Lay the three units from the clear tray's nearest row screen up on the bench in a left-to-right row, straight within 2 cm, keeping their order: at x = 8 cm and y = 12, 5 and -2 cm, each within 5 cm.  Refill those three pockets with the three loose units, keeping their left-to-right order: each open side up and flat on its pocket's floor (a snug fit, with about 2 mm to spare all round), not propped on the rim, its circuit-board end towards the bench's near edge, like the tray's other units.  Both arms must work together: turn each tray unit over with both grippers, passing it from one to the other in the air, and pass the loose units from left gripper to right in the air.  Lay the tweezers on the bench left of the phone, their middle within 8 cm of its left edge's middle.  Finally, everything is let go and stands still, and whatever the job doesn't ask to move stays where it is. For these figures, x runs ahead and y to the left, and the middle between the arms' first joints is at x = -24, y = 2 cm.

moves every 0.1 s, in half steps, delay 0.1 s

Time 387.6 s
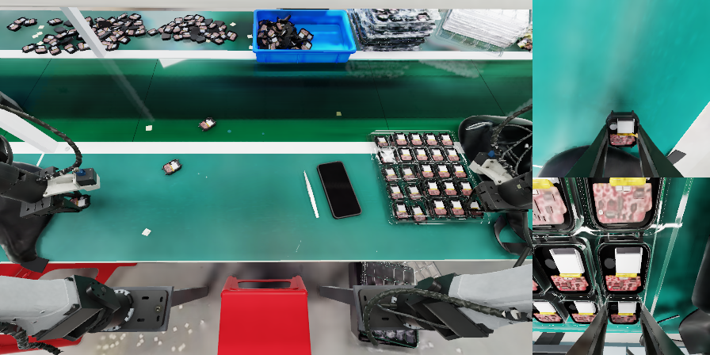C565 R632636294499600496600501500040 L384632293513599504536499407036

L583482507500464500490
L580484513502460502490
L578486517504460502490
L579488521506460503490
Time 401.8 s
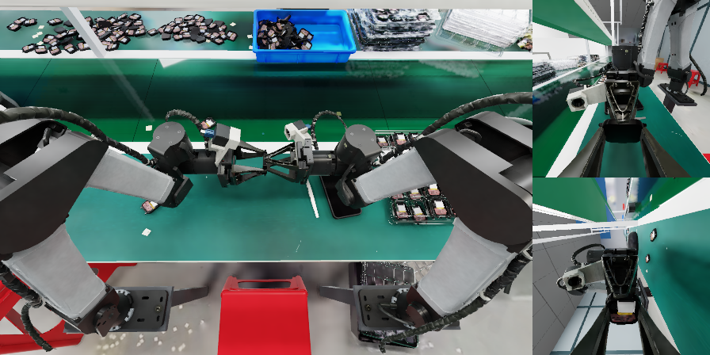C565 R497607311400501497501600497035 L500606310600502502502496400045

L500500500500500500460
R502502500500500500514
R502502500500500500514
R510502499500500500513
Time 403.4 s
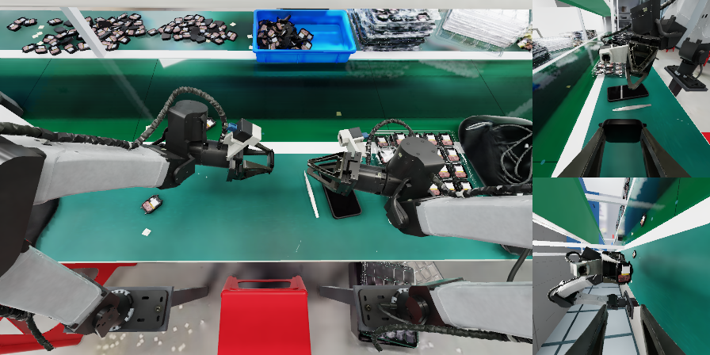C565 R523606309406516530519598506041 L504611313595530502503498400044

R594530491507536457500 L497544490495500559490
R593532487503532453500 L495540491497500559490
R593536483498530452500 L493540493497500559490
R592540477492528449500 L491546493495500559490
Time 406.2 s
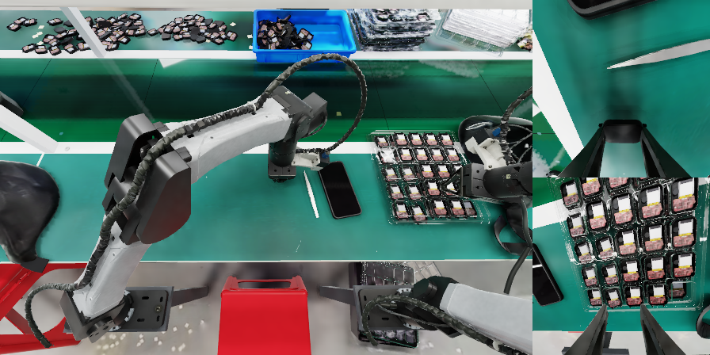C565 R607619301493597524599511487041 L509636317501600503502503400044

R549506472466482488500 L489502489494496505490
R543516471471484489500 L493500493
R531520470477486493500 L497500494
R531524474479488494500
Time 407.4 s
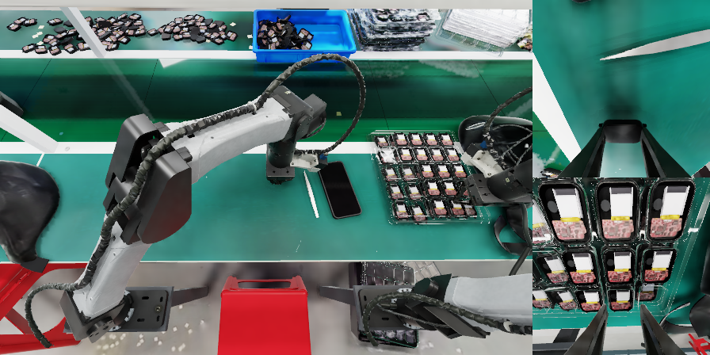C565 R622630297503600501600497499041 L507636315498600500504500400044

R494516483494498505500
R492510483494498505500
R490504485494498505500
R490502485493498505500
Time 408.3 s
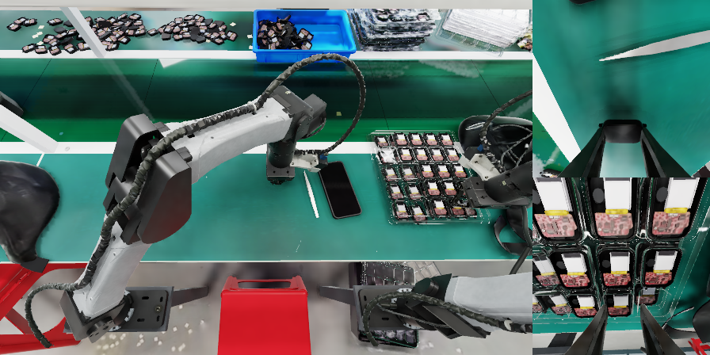C565 R623632296503600500600497500041 L507636315498600500504500400044

R496498496
hold
hold
R502498504
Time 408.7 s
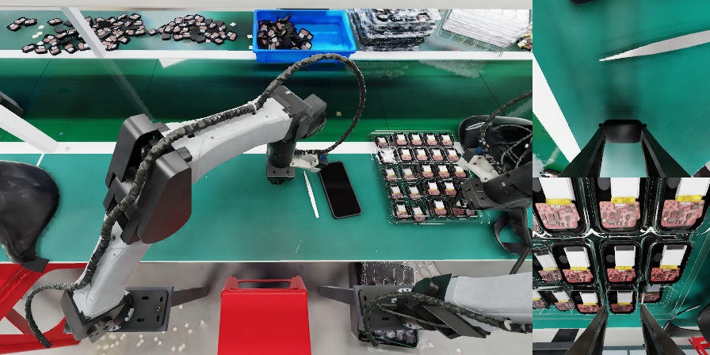C565 R622632295501600498600499500041 L507636315498600500504500400044

R502498504
R502498504
R504498504
R504498504
R502498504
R502498504
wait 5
L498510500
R500502502 L498518502
R498504502 L498524500
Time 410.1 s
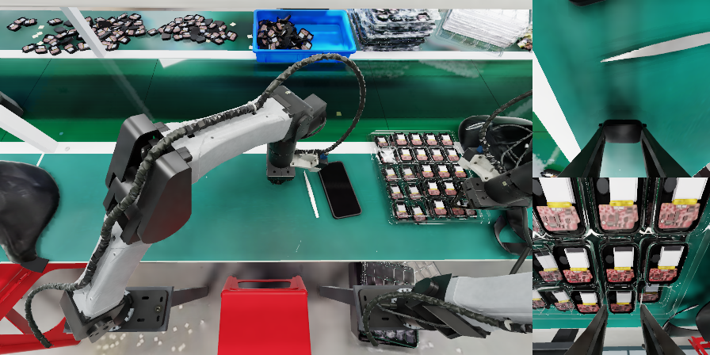C565 R622632295502600499600498500041 L508636316499600500504500400044

R498506500498500502500 L494530497
R498508498 L491530495
R498510496 L491526495
R498510498498500502500 L491520495
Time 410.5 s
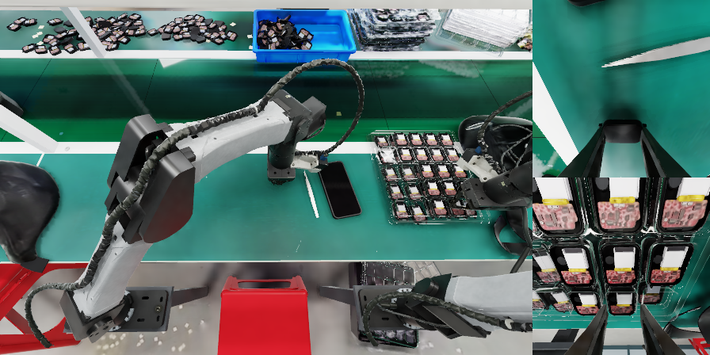C565 R622633295501600498600499500041 L508639316500600501504501400044

R496510496496500502500 L489516493
R495512494496500504500 L489514493
R496512496496500504500 L489510493
R498510496 L489508495
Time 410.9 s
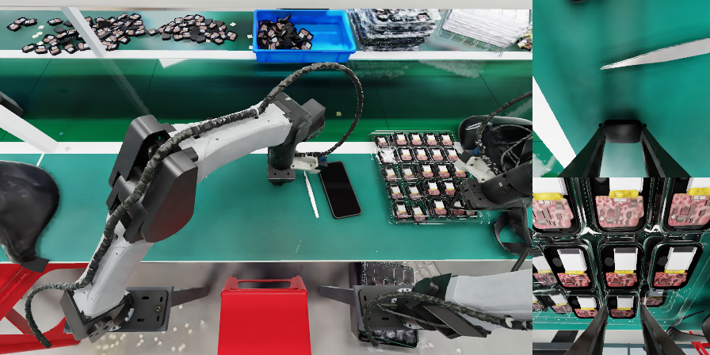C565 R622634295500600497600500500041 L508640316500600501504501400045

R496510498496500502500 L489508493
R496506498 L491508495
R496506498 L491506493
L491506493
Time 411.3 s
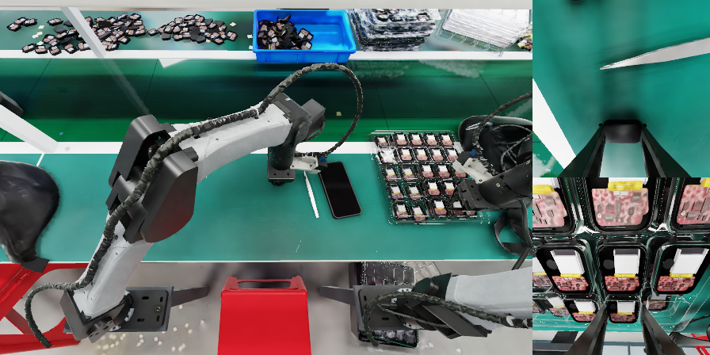C565 R621635295499600495600501500041 L508640316500600501504501400045

L491506493
L491506493
L491506493
L491506493
L491506493
L491506493
L491506493
L491506495
L491506493
L491506493
L491506493
L491506493
R498502498500500500487 L496504496498500502514
R498502498500500500487 L498500500500500500514
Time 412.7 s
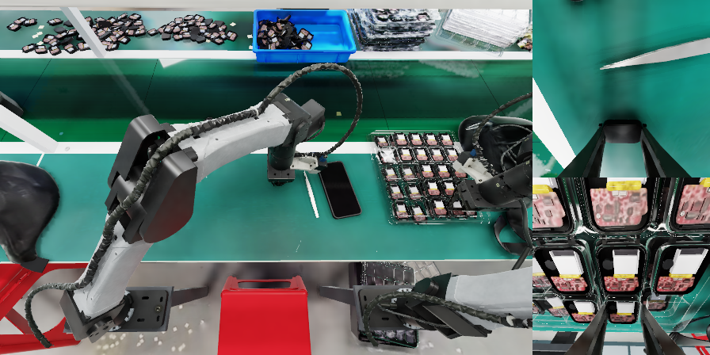C565 R622636295499600495600501500038 L508640316500600501504501400045

R500500498500500500465 L498494500500500500513
R500500498500500500465 L502488504
R500496498500500500466 L502478504
R500492498 L502470504
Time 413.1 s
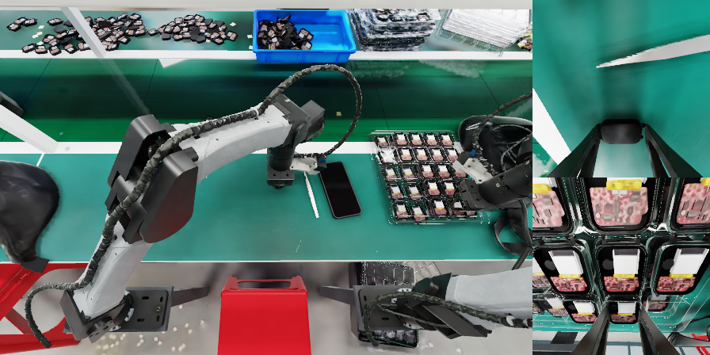C565 R622636295499600495600501500035 L508641316499600501504501400057

R500484498 L502458504
R498476498 L505448506
R500464498 L507436505
R500454498 L505430506
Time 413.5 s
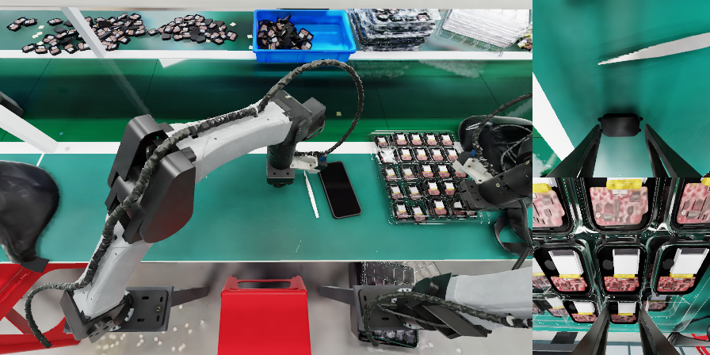C565 R621636294498600495600502500035 L508638316499600500504500400057

R502438504 L494416501503498492500
R505428506 L483408496502494486500
R489414509506500497490 L479410492503488471500
R473406509506502499490 L480408498505482459500
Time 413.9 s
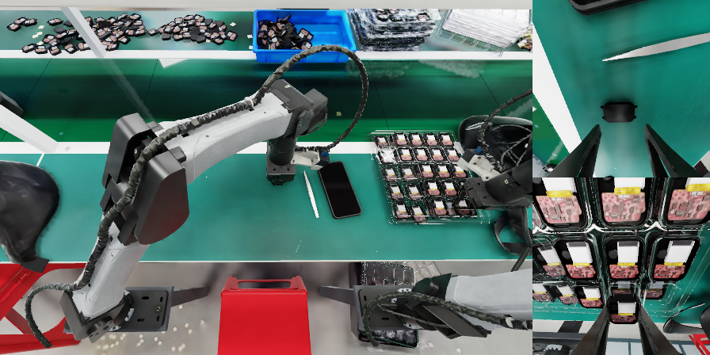C565 R621631294497600493600503500035 L508633315500600500504500400057

R445412510514506502490 L491422507508478451500
R427420510521510508490 L508436517512478448500
R423434509525514511490 L520452518512480450500
R413454510530518517490 L522454520512480448509
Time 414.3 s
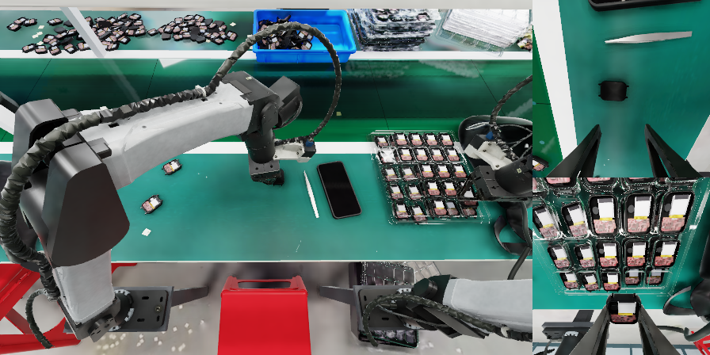C565 R614619296499600500600501498035 L501625312516599499514497401057

R405470513537522520490 L520450520514480444509
R425478515532518516490 L521444524514484450505
R427478527536520518490 L523438528516484448500
R428478537542520519490 L526436529516484444500
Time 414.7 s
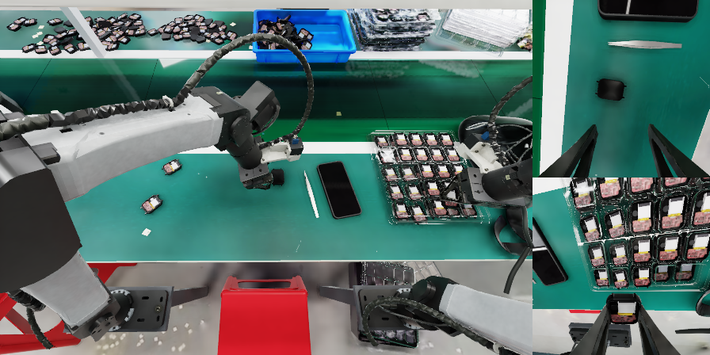C565 R601616295491599512599510491035 L499626311533594501522494403066

R437482531536516518490 L521444522515486452500
R431476534539516522490 L519440524514488450500
R428472540541516525490 L523436526516488444500
R436476536537514522490 L519438524516490450500
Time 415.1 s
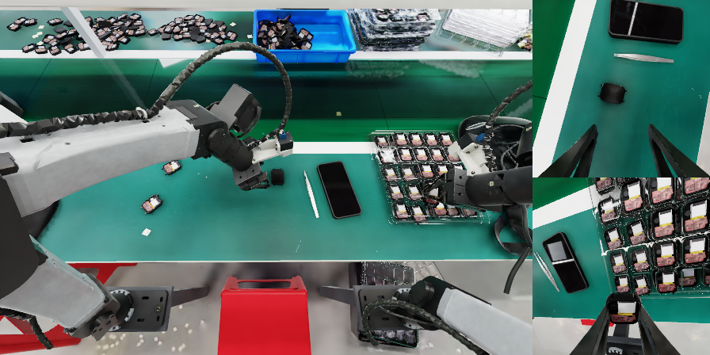C565 R592615296486596524597518485035 L499625310547588505527491404066

R429472534537512528490 L517434524516492448500
R426470539538512532490 L519428526520494443500
R434472536533508528490 L517432524518496450500
R428468537534508532490 L515430522520496445500
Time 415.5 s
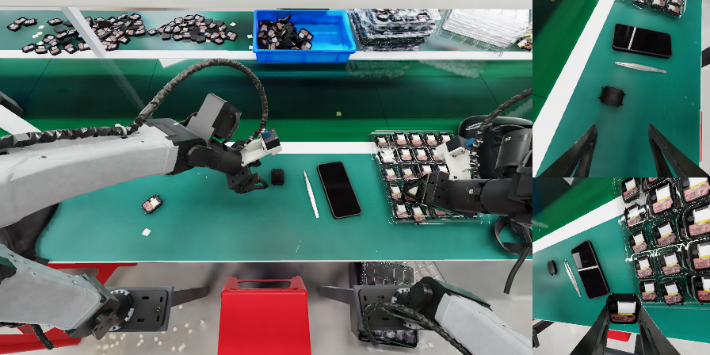C565 R579616298475589538593533483035 L497624310564576509531485406066

R424464541537508538490 L517424524521498441500
R438468535532504533490 L515428522520498449500
R432464538530502537490 L513422523524502447500
R424460543533500541490 L513414523528504442500
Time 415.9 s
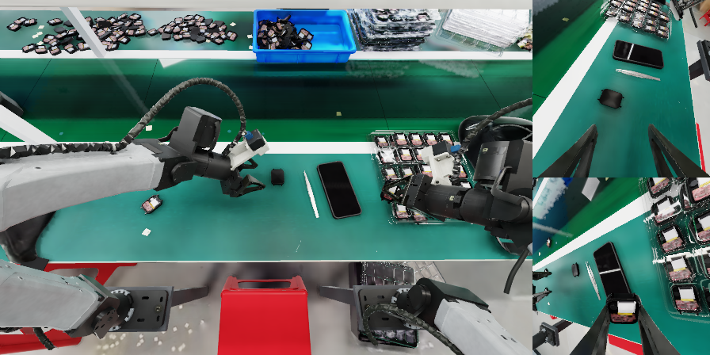C565 R569616299464581547586548483035 L496623310577563512531480407066

R432462536530498535490 L508420519526504449500
R428456537529496539490 L506418519528508448500
R422450541529496541490 L506414519532512444500
R434454536526494535490 L504424516529512452500
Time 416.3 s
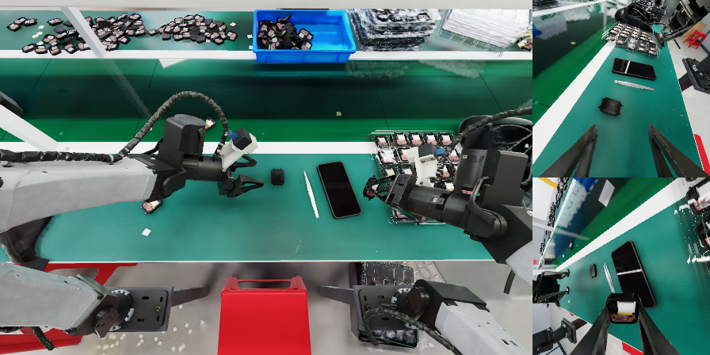C565 R559616301453572551578561486035 L496620310586548515528479406066

R427454535525492539490 L499434510529516452500
R422448539525490543490 L497434506531520452500
R433452534522488538490 L497442506528518461500
R429450532521486540490 L492440503530520462500
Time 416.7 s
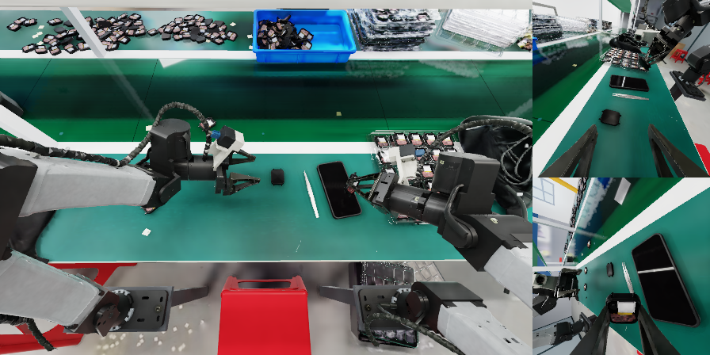C565 R547616303438560551565575491035 L494616311596527513518480404066

R422442537523484544490 L492436499534522462500
R403444533520476548490 L490442499534520464500
R399442532518472552490 L488450497531518468500
R429436532523480542490 L494450497528514477500
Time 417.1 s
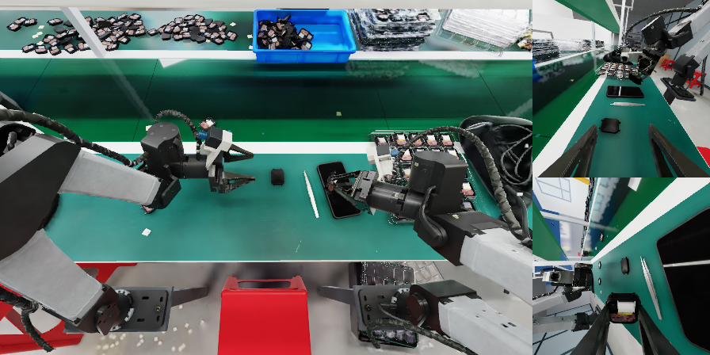C565 R535617305424548544551586492035 L493612311599511506508485401066

R427430531523476542490 L496452498524510483500
R419428527521472542490 L498458500519506488500
R432436522520476534490 L498470504515502492500
R429430526520472536490 L499476506511500495500
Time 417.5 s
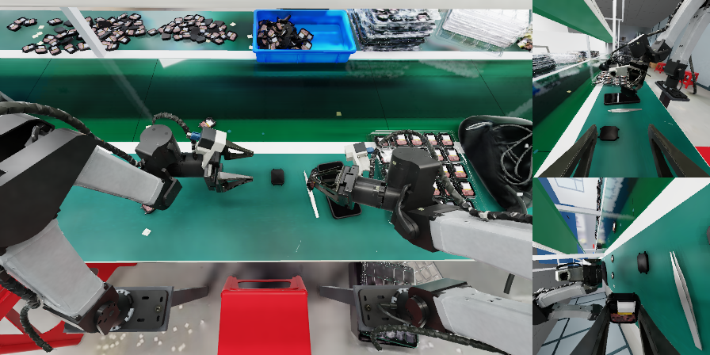C565 R526617306415537537537593494035 L493609309600504502502491400066

R421420531521470540490 L497482508509498495500
R409428531515462541490 L497484508508498497500
R412432522513462539490 L499488508508498497500
R432432518516468532490 L501492506
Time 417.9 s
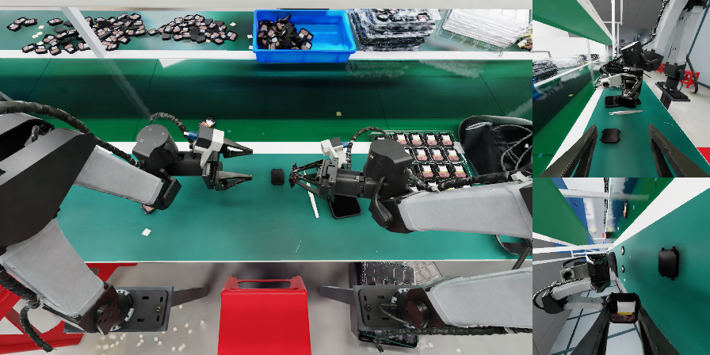C565 R512616309405524522523597492035 L492607310600502502502494400066

R443434513518472530490 L502492504
R453442509515476526490 L502496504
R459450507515478522490 L500498504
R464454506514480520490
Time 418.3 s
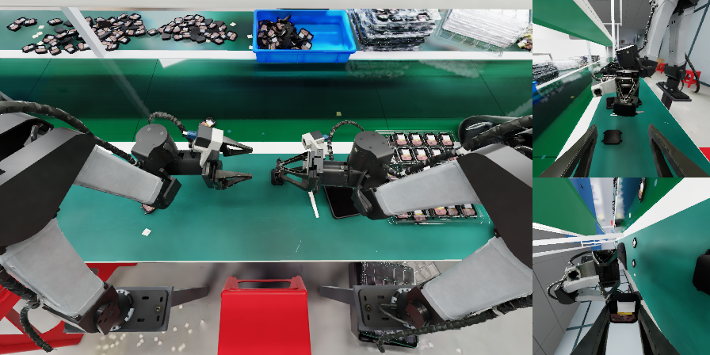C565 R504613310401513510513599492035 L492606310600501502502496400066

R473454507516484518490
R475458507516486516490
R476460505516488514490
R474462505516488514490
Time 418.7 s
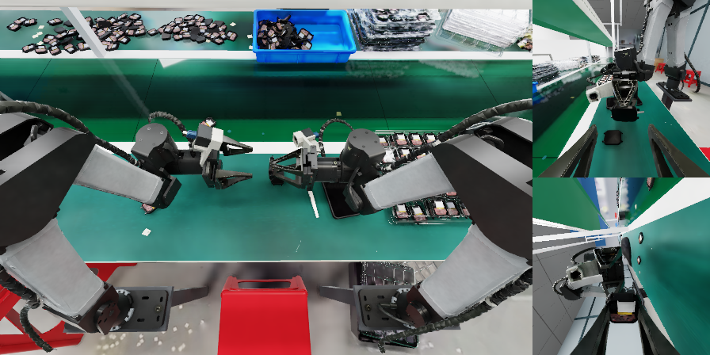C565 R500611311400508504508599491035 L492606310600501502502497400066

R474466505514486515490
R481468506514490513490
R487468506515492510490
R493466505517494510490
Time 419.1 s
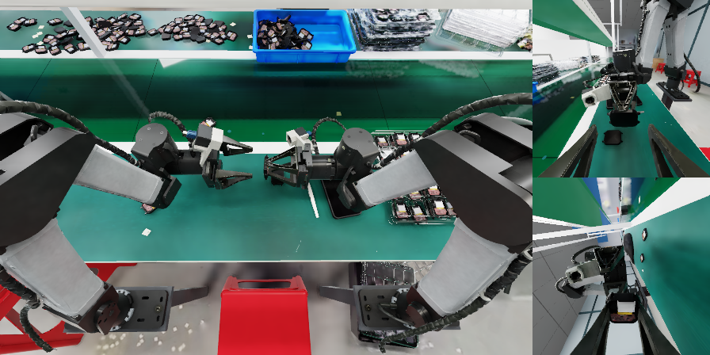C565 R497611311400505499505599490035 L492606310600501502502497400066

R493468505517496508490
R493470505517496508490
R493472505517496508490
R494476505515496506490
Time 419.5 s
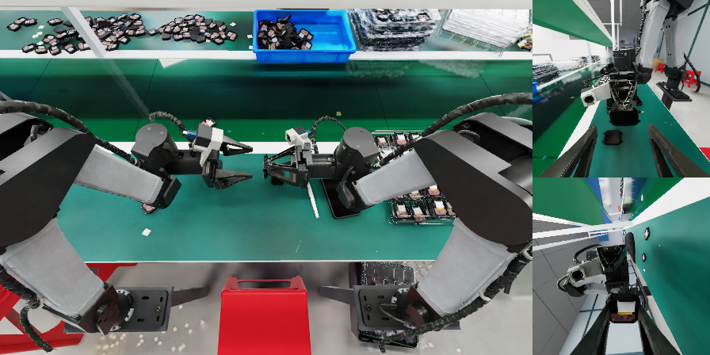C565 R497609311400503498503600492035 L492606310600501502502497400066

R496484502511498505490
R500494500
hold
hold
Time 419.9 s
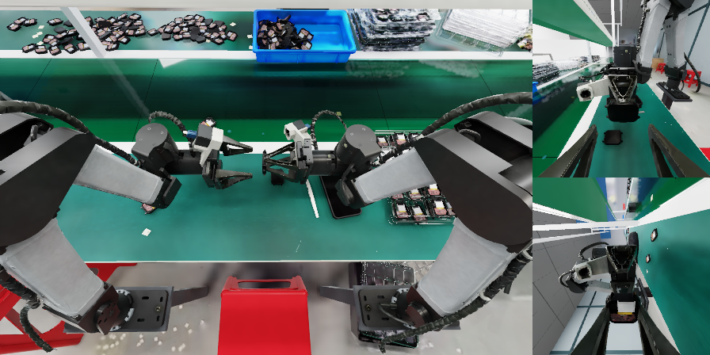C565 R496606311400501497501600498035 L492606310600501502502496400066

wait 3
L512498499500502500500
L522498497
L524498495500504502500
L525502493
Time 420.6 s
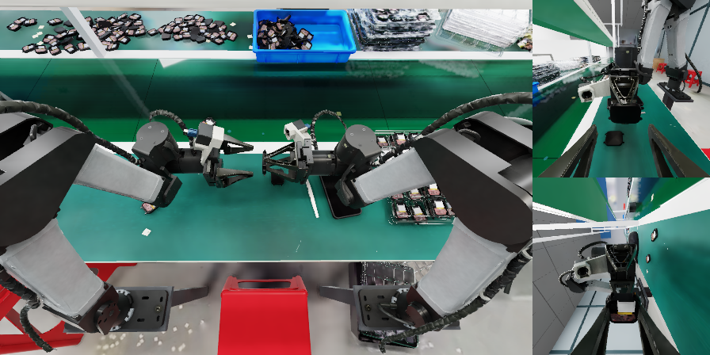C565 R496606311400500497501600498035 L493606311600501502503497400066

L523502493
L524500495
L522500495
L520500496
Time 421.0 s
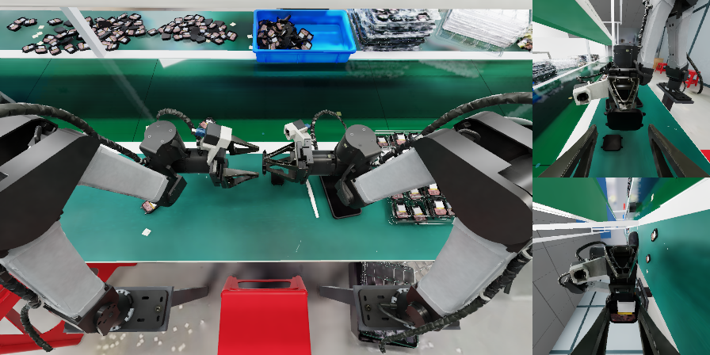C565 R496606311400500497501600498035 L496606311600502502502495400066

L520500496
L518502496
L514502496
L509504495
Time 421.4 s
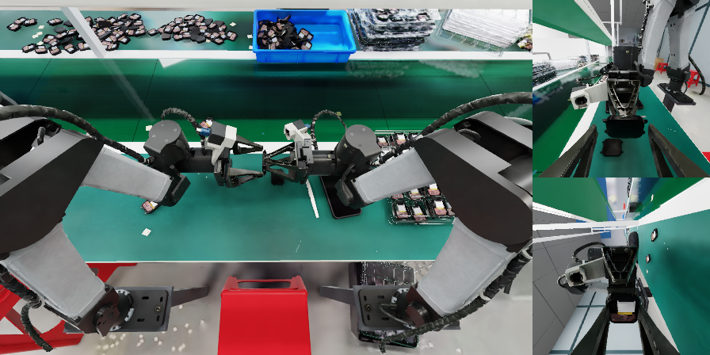C565 R496606311400501497501600498035 L498605311600502502502496400066

L507504495
L507504495
L507504493
L506504495
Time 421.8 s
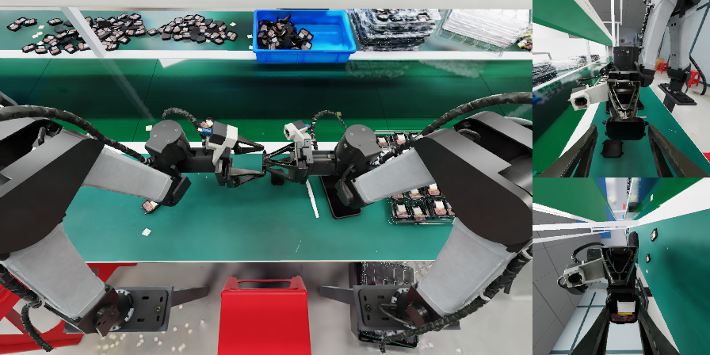C565 R496606311400501497501600498035 L499605311600502502502496400066

L502504498
hold
hold
hold
